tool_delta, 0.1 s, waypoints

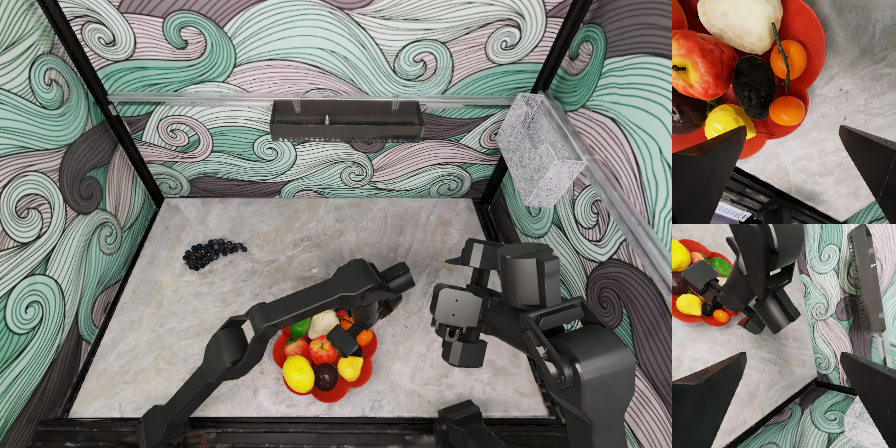R 184 513 293, -30 65 70, 19 -68 71, 86. L 73 787 342, 11 99 5, 72 -11 69, 86. Camera 894, 0 76 65, 100 0 0

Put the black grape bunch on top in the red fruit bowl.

R501500500500500500499 L519506501500500500500
